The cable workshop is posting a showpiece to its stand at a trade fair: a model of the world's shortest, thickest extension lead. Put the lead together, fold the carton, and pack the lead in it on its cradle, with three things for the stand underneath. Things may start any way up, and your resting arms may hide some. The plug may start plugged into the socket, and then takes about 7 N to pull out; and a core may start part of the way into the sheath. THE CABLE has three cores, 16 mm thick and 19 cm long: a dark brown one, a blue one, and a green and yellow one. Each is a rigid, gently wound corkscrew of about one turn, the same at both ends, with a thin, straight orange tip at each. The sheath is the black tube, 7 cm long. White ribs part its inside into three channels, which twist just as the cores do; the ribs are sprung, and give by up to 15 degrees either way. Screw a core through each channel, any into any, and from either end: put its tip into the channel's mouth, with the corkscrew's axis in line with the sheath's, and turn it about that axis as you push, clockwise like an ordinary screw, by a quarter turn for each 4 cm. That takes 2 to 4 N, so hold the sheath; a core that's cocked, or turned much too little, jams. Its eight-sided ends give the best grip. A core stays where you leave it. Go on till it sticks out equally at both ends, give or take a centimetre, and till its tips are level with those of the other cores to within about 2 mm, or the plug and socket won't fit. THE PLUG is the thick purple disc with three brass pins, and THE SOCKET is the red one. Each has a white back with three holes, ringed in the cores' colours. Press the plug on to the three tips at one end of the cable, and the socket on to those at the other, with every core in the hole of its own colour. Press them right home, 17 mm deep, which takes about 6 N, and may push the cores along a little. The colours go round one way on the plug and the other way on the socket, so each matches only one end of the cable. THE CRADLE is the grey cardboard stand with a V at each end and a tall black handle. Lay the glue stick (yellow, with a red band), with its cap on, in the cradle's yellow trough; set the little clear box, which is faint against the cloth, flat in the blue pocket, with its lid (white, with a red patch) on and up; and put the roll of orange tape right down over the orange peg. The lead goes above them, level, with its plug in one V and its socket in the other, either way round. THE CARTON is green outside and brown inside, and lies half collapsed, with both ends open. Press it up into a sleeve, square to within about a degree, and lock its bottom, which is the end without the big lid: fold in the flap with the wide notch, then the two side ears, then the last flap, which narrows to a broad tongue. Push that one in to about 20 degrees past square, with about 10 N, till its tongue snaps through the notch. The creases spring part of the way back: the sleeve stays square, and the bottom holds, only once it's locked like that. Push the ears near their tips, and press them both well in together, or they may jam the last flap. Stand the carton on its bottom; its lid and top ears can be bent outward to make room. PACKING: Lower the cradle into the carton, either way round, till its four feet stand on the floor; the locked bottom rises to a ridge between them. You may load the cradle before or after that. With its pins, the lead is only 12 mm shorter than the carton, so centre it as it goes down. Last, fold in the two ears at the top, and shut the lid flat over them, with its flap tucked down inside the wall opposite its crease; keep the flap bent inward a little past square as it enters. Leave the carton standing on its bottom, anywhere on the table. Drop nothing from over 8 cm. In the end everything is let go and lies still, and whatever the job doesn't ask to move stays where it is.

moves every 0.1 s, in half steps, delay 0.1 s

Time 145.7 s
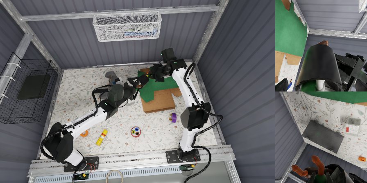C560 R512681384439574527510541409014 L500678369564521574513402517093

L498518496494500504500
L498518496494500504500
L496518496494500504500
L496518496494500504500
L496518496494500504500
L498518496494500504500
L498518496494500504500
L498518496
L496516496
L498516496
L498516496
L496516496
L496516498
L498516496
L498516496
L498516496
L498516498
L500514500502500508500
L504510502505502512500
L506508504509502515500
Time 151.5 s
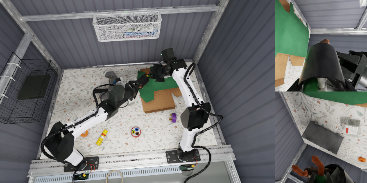C560 R512681384440575527510541409014 L501680369564521574520403511057

L496506500
L496506502
L496506502
L496506502
L496506502
L496506502
L496506502
L496506500
L498506500
L498506500
L498506500
L498506498
L498506498
L498506498
R510474493502500502523 L498506500
R521450485504498504523 L498504500
R537432476504498502519 L498504498
R556438467 L500486500
R578486462497500482500 L497458486509496490490
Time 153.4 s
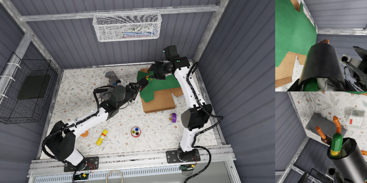C560 R512670382433569528509544411036 L500688368562530572526405518057

R596532459491502472500 L494440470511494485490
R598564457488500463500 L488434457511492481490
R578568464488500465500 L488416463515492477490
R580576466492498464500 L482396455518490471490
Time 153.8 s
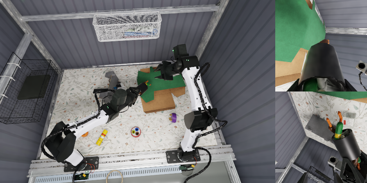C560 R523671378436572526511542410036 L500694362561536571528407523057

R588580467494496462500 L477392447518488469490
R600584463494496460500 L471400436516486469490
R606582467498496458500 L476406429514486469490
R604584465498494458500 L472416428510484468490
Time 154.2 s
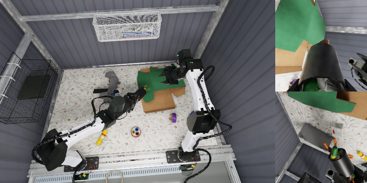C560 R532679374441577523515539409036 L497691351560534572524406523057

R602582467498492458500 L469426434508482470490
R602580469500492456500 L465432436505482472490
R604582469500492456500 L465434436505480472490
R604582465498492456500 L465436436506480470490
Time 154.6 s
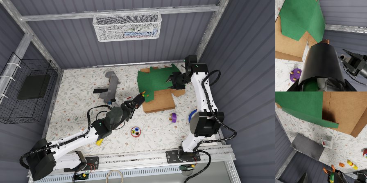C560 R543688370448583522521537410036 L494690338559533574520405526057

R604580463496490456500 L467436438504480470490
R604580461496490456500 L465440442504478470490
R604582457494490456500 L463444444503478472490
R605580453492490458500 L464448452503478472490
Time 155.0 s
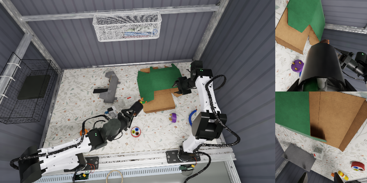C560 R554696366457587522527536411036 L492689326558530576514405528057

R607578454490488457500 L464450462501480474490
R605578453490488457500 L466450468501480474490
R605580449488488457500 L469452478501482476490
R603580445488488457500 L475454485503482478490
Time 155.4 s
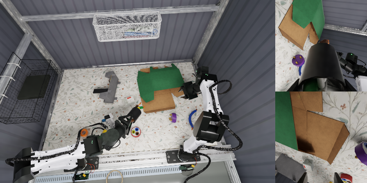C560 R566705362465591521533533411036 L489688318556529577509405529057

R603576445488486457500 L476458493503484480490
R603576445486486457500 L480460499503486482490
R603574443484486457500 L482458503503488482490
R601574441484488459500 L484456507505490480490
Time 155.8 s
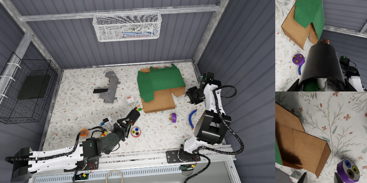C560 R577714358475595520539529412036 L488688316554529579508405530057

R579560448484488465500 L486454505505492480490
R571556450482490467500 L488454505505492480490
R565552453482490469500 L490452505505492480490
R565556447479492471500 L490452505505492480490
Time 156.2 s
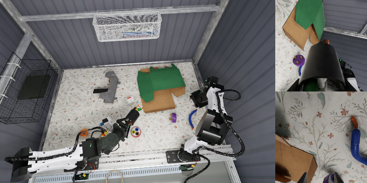C560 R585719356482596520544526414036 L487688316553529579508405530057

R561556445477492473500 L490452505505492480490
R553550449477494475500 L492452506505492480490
R545548450477494477500 L492452506505492480490
R541546450477494481500 L492452506505492480490
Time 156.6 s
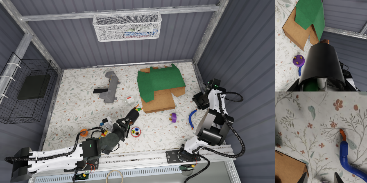C560 R590722355487597520546524415036 L487688316553529579507405530057

R539548448477496481500 L492452504505494480490
R539546448475496483500 L492452504505494480490
R535546450475496483500 L494454504505494482490
R530540454475496485500 L494458504505494484490
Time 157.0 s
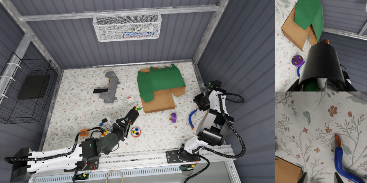C560 R593724354489597521548523415036 L486687316553528580506405530057

R524540453475498485500 L496460504505496484490
R518536453475498489500 L500458504505498484490
R514532455474498491500 L506456504505498482490
R514532453474498491500 L506456504505498482490
R514532453474498491500 L506456504505498482490
R514532453474498491500 L504458504505498484490
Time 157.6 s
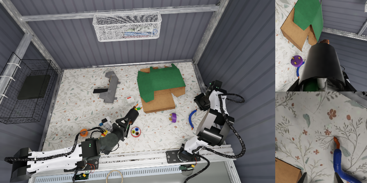C560 R593724354490597521548523415036 L486687316553528580505405530057

R514532453474498491500 L504458504505498484490
R514532453474498491500 L504462504503498486490
R514530457476498491500 L502462504503498486490
R514526463480500491500 L502464504503498486490
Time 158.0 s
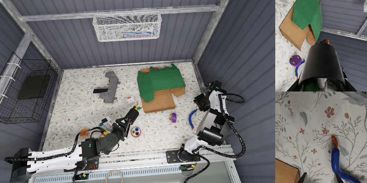C560 R593726351490598516549519415036 L487686316553527580504404529057

R513514475486500491500 L504464502503498486490
R513508483492500492500 L504464502503498486490
R513506487492500492500 L504464502503498486490
R511506487492502492500 L502462504503498486490
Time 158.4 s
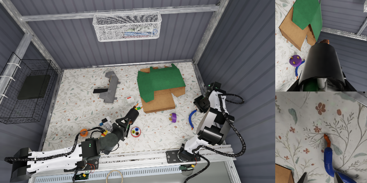C560 R593727350490599513550516415036 L487686316553527580504405529057

R511506489494502492500 L502464504503498486490
R511506489494502494500 L502464504503498488490
R511506489494502494500 L502466502503498488490
R511504491494502494500 L502466502503500488490
R511504491494502492500 L502466502503500488490
R511504489494502492500 L502466504503498488490
R511504491494502494500 L504466500503500488490
R511504489494502494500 L504466502503500488490
R511504491494502494500 L502466502503500488490
R511504491494502494500 L502466502503500488490
R511504491494502494500 L504468500503500490490
R511504491494502494500 L504468500503500490490
R513520491493500490500 L504466502503500488490
R511538491493500490500 L502468502503500490490
